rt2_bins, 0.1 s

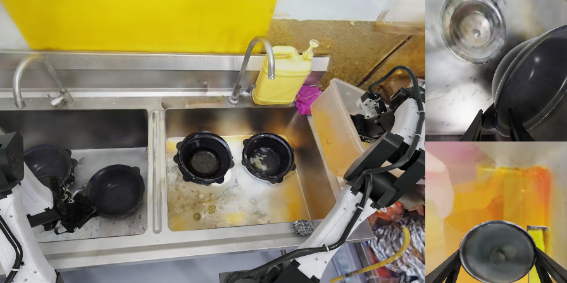R 404 -566 321, 33 12 -94, -17 -97 -19, 87. L 292 251 79, 31 -33 -89, 63 -62 46, 30. Camera -17 -1 1000, 51 -16 -84, -11 -99 12

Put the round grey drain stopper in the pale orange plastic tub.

0 128 128 128 128 128 128 60 127 128 128 128 128 128 171
